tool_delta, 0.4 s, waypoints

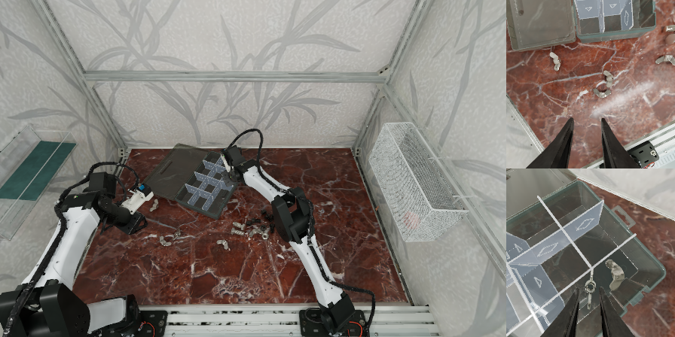R -96 842 654, -28 80 53, 87 -2 49, 24. L -370 736 383, 18 93 32, 86 0 -50, 34. Camera 888, 0 77 64, 100 0 0

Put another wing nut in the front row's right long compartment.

R505500477502494499499 L500500500500500500499
